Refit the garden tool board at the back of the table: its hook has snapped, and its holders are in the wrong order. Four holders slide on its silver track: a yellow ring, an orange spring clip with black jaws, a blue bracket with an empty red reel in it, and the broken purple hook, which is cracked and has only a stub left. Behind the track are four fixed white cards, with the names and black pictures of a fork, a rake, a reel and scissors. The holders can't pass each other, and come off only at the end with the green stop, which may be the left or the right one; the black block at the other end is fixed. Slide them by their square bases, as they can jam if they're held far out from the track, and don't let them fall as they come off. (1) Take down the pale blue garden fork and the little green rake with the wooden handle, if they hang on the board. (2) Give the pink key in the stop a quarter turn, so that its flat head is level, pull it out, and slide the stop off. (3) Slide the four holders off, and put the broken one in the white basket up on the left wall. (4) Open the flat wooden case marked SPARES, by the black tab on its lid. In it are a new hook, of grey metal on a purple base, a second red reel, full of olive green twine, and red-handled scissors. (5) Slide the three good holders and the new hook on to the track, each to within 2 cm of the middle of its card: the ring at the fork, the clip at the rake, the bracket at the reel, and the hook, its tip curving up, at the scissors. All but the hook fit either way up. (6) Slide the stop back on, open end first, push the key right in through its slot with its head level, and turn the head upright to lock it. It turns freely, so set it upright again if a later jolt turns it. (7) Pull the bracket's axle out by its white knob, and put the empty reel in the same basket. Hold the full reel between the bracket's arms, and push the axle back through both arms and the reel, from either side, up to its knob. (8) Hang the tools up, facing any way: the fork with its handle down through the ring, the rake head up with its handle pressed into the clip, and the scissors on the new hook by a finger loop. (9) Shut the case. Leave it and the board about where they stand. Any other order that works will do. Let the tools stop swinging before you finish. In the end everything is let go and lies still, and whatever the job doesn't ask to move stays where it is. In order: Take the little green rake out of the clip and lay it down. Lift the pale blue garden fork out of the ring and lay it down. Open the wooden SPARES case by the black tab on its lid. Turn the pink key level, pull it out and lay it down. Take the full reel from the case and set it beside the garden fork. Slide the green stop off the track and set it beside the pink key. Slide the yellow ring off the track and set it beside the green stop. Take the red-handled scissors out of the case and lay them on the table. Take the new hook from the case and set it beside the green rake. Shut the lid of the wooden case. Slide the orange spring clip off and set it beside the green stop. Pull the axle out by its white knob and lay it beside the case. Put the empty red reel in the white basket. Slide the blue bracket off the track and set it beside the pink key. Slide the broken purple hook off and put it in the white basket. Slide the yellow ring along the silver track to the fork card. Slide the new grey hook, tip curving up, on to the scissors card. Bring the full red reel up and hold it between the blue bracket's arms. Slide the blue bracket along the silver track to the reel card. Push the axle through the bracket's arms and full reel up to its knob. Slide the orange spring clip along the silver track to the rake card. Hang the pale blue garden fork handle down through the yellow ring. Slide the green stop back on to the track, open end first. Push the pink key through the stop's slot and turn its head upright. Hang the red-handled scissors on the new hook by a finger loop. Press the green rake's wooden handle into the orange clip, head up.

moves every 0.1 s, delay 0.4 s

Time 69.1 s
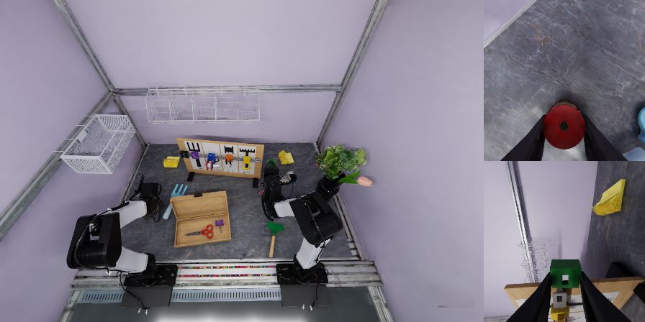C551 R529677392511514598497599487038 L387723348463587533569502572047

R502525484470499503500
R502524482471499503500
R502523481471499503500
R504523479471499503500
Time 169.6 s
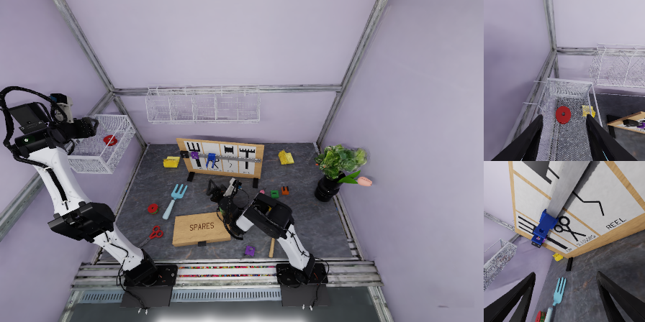C551 R460694371466507594551585512084 L350618391490541591599500511059

R494466506501520530500
R494468506500520530500
R496470508500519529500
R497473510500517526500
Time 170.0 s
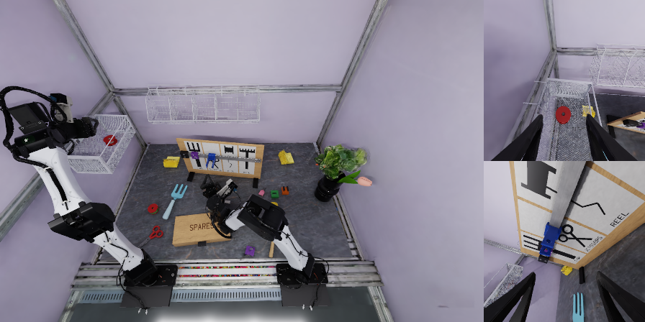C551 R456688375484504599533594502084 L350618391490541591599500511059

R499477509501513521500
R501480509502508516500
R502483509504504512500
R501481510505502511500
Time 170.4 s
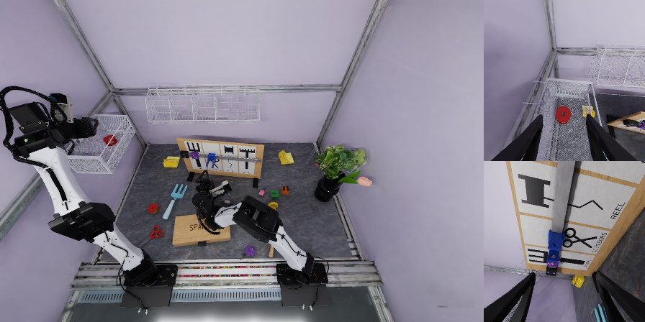C551 R452682378503506600513599494084 L350618391490541591599500511059

R500478512506501511500
R500474513506501512500
R500472514506501512500
R499472511506500512500
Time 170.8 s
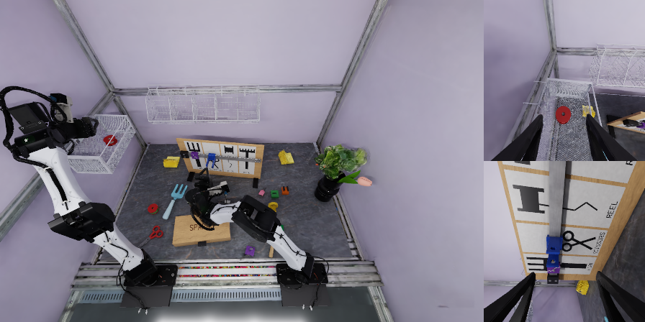C551 R452682380510509599507599490084 L350618391490541591599500511059

R497473508507500512500
R496474505507499511500
R496474505507499511500
R496472505507499512500
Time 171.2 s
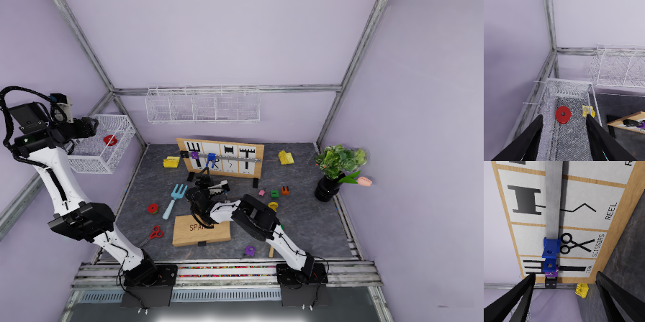C551 R453683383512510599506599489084 L350618391490541591599500511059

R497472505507499512500
R497474504507499511500
R499479503505499509500
R499484502504499507500
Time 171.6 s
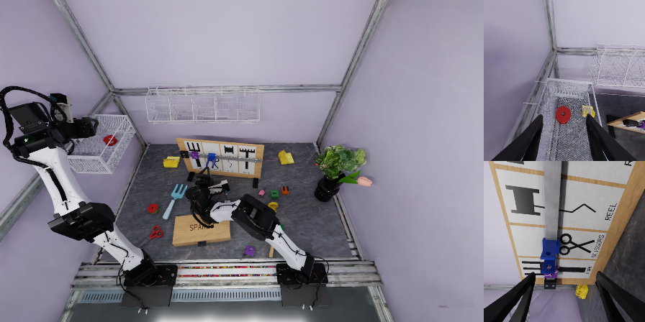C551 R453683383512510599506599489084 L350618391490541591599500511059

R500487501503500505500
R500489500502500504500
R500492499
R501495499
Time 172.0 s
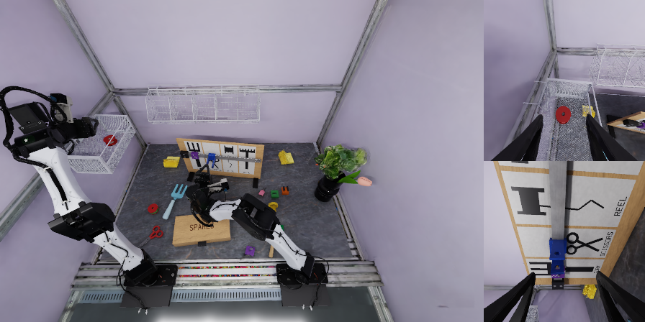C551 R452679384511507599500600493084 L350618391490541591599500511059

R501495499
R501495499
R501496499
R501496499
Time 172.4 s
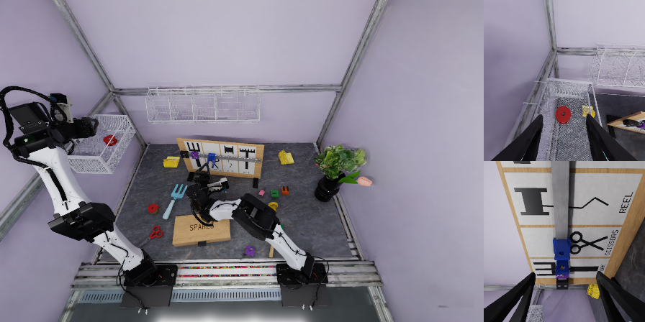C551 R452677384511506599497600494084 L350618391490541591599500511059

R501497499
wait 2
R500503500
R500504500
R500503500
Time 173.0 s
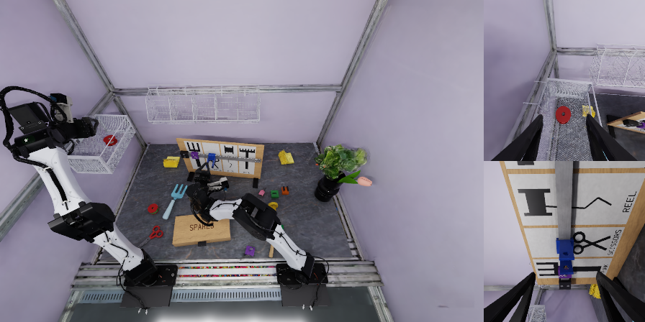C551 R452675384511505599496600495084 L350618391490541591599500511059

R500503500
R500503500
R500502500
R500502500
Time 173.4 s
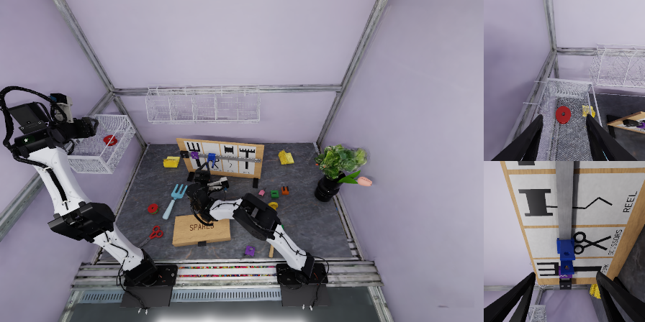C551 R452675384511505599496600495084 L350618391490541591599500511059

R502502506
R503501512
R506501523
R506500530
R503502526
R499507523
R496514519499498497500
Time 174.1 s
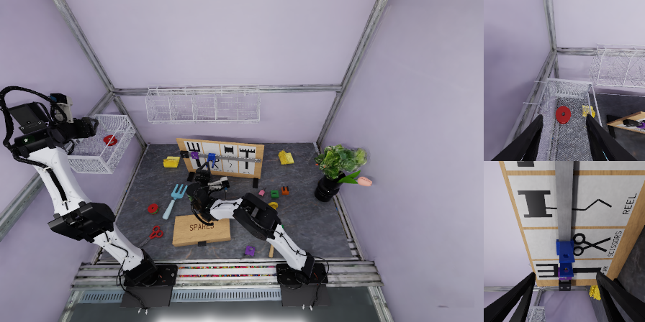C551 R453675386512506599496600495084 L350618391490541591599500511059

R493517518499498497500
R493518513499498497500
R495517511498498496500
R497515512498499496500
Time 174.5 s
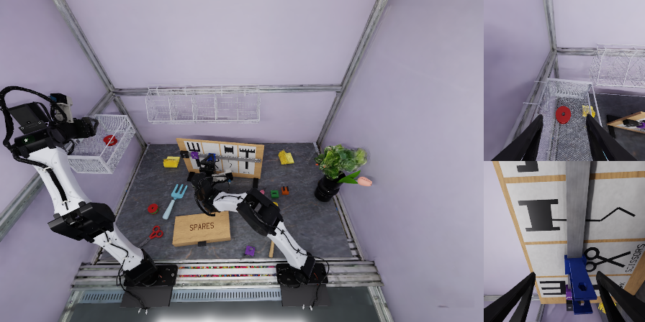C551 R458671394514504599493600497084 L350618391490541591599500511059

R497513513498499497500
R496514513499499497500
R496516513498498496500
R496518512498498496500
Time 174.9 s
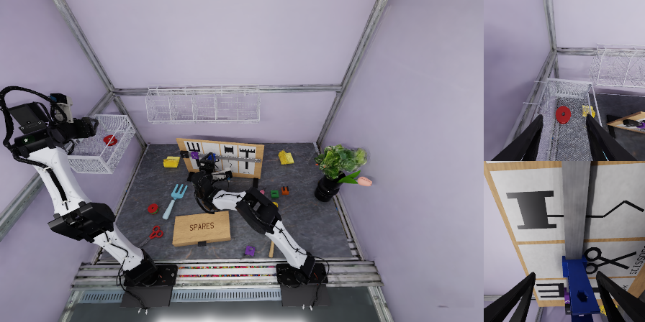C551 R457672397513504599493600496084 L350618391490541591599500511059

R496517509498498496500
R496516506499499497500
R495515504499499497494
R495515504499499497494
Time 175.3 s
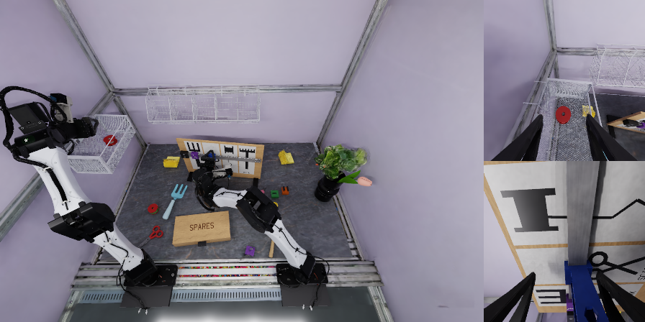C551 R457671400513504599493600497084 L350618391490541591599500511059

R495514503499499497488
R495514503499499497488
R496513503499499497488
R498507502499499499488
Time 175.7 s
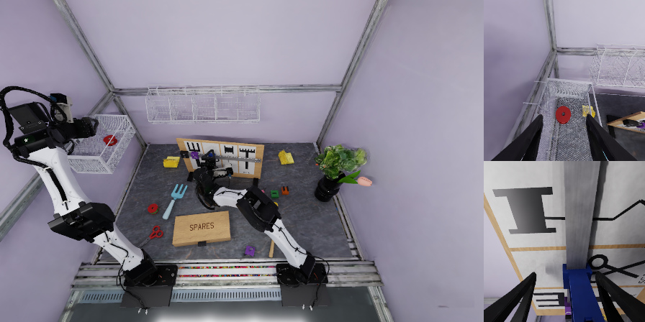C551 R457672401513505599493600496080 L350618391490541591599500511059

R499500501500499500488
R500496501501500501488
R501496500501500501488
R501497500501500501488
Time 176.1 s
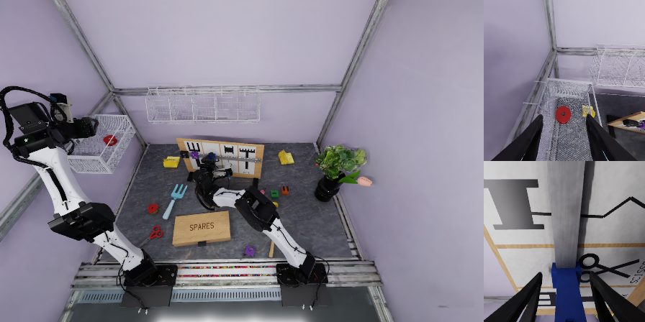C551 R456676402512506599497600495063 L350618391490541591599500511059

R501498500500500501488
R501499500500500500488
R501500500500500500488
R501500500500500500494
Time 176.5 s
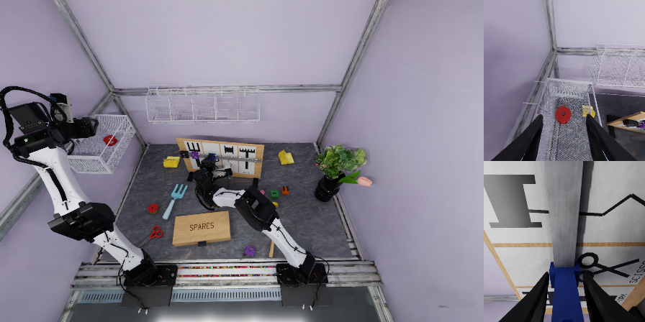C551 R456676402511505599496600495044 L350618391490541591599500511059

R501500500500500500494
R501500500500500500494
R501500500500500500504
hold
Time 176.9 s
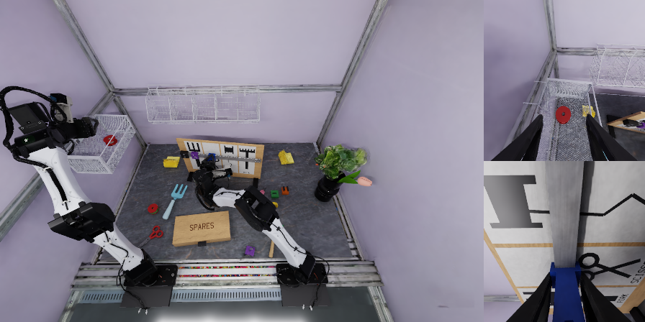C551 R456676402511505599496600495038 L350618391490541591599500511059

hold
R509500498500500500508
R517500495
R531500493
R542501492
R538501493
R538500493
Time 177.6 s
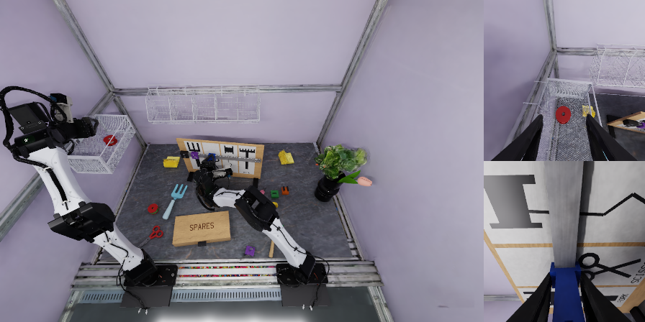C551 R456676402510505599496600496038 L350618391490541591599500511059

R538501492
R536501493
R538501493
R538501492
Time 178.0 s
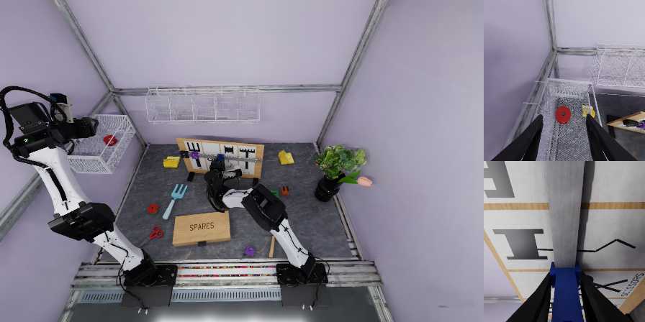C551 R468676400510505599496600496038 L350618391490541591599500511059

R536501493
R537501493
R537501492
R534501493
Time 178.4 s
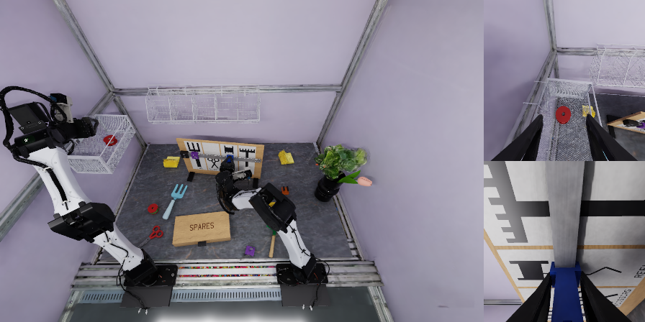C551 R480675399510505599496600496038 L350618391490541591599500511059

R537501492
R537501492
R534501493
R536501493499501500500
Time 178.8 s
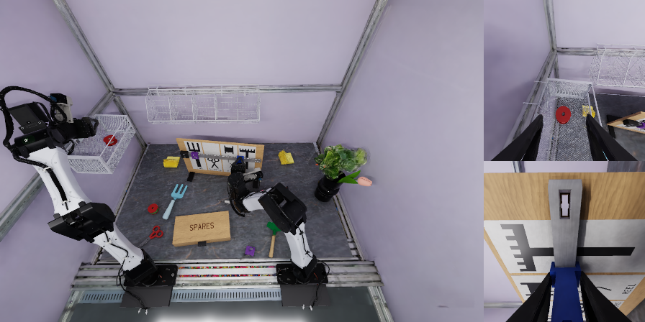C551 R493675397511505599496600496038 L350618391490541591599500511059

R536501493
R533501493
R536501493
R536501492
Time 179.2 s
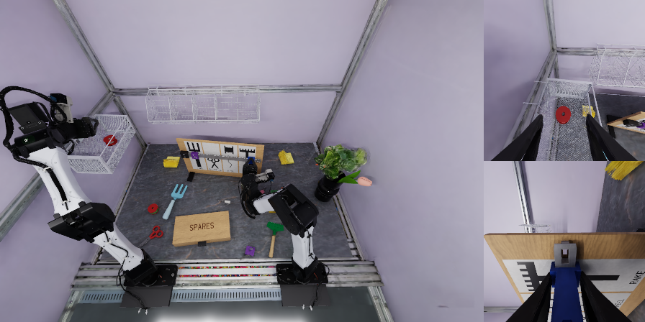C551 R506675396512505599496600495038 L350618391490541591599500511059

R532501493
R528501494
R519496495502497501500
R510492496503497501500
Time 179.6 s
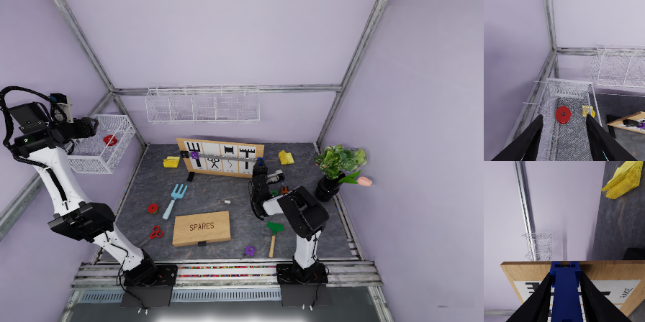C551 R518675394513505599496600495038 L350618391490541591599500511059

R501490497503497502500
R499492498496497502500
R500495498488497503500
R503500499481498503500
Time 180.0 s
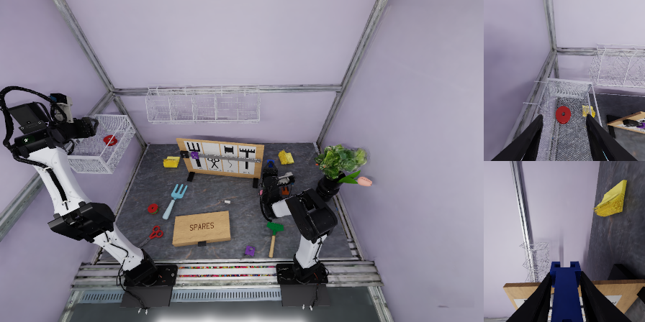C551 R529678393515508599498600492038 L350618391490541591599500511059

R503505501476498503500
R502515501472498503500
R503522499469497502500
R503525496468497502500
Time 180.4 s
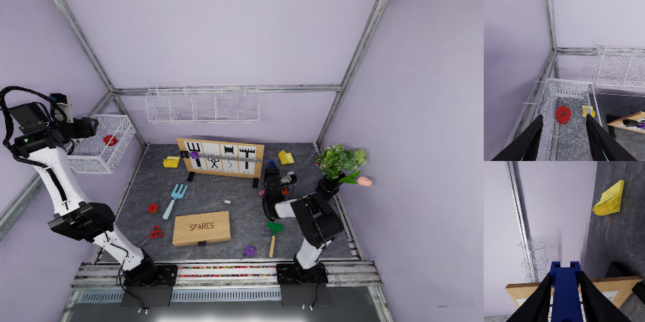C551 R530677392511514598497599486038 L350618391490541591599500511059

R504523494468497502500
R503520492469498502500
R503518491469498502500
R503519490469498502500
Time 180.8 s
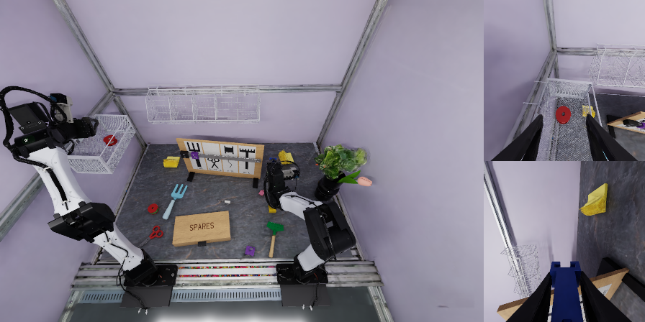C551 R532677395509536593495593464038 L350618391490541591599500511059

R504525489467498501500
R504528487466498501500
R504527486466498501500
R504525485467498501500
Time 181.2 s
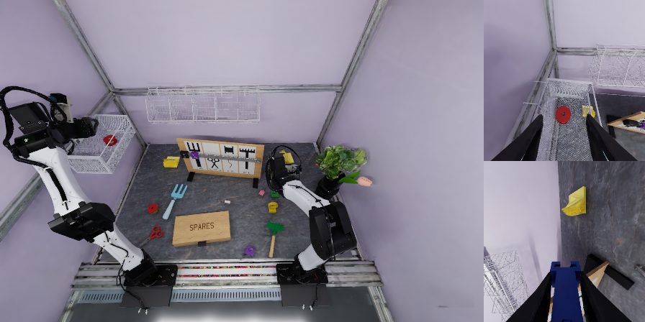C551 R533679396506559580494580441038 L350618391490541591599500511059

R504525484467498501500
R503530483467498501500
R502534482467498501500
R500540481467497500500
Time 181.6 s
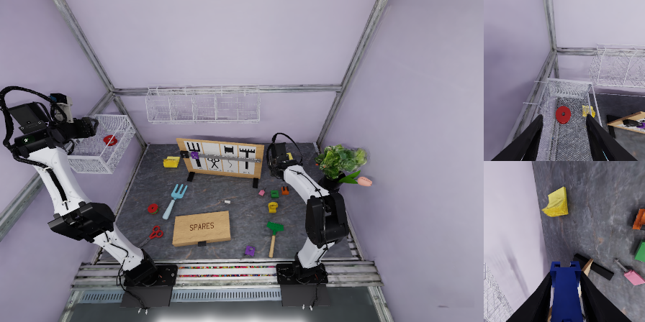C551 R535684397503580560494561421038 L350618391490541591599500511059

R499543481467497500500
R499545482467497500500
R499543482469497500500
R500531481476498500500
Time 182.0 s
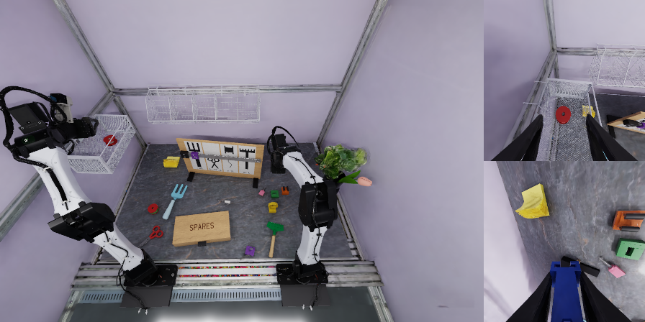C551 R536692398500593536494536407038 L350618391490541591599500511059

R500526480482498499500
R500520482487499499500
R500519487490499499500
R500520490491499499500
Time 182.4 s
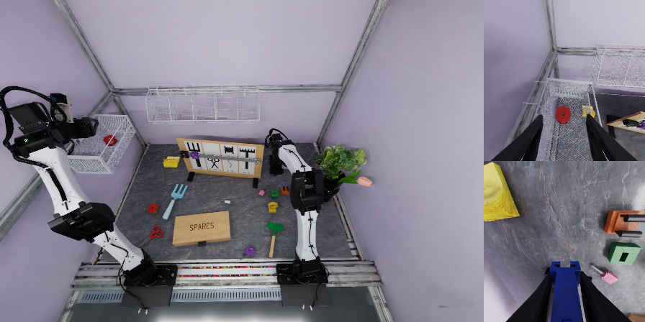C551 R535706398498599511496511401038 L350618391490541591599500511059

R501518492492500499500
R501515493494500498500
R501513494495500498500
R501512494496500498500
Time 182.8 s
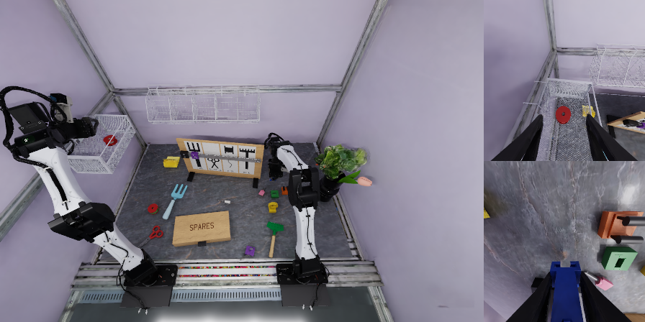C551 R535712395497600501497501400038 L350618391490541591599500511059

R501514494496500498500
R501516492496500498500
R501516490495500498500
R502514490494500498500
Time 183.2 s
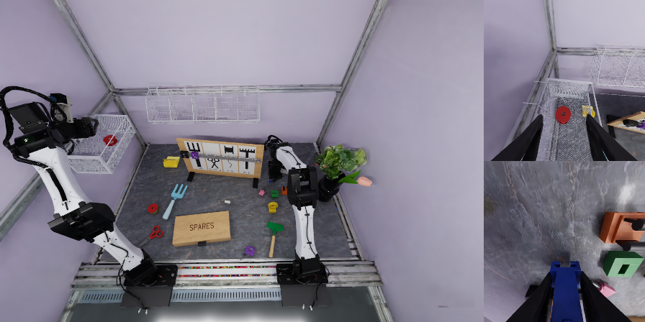C551 R535715395497600498497498400038 L350618391490541591599500511059

R501510491495500498500
R501509491495500498500
R501508491495500498500
R501508491495500498500
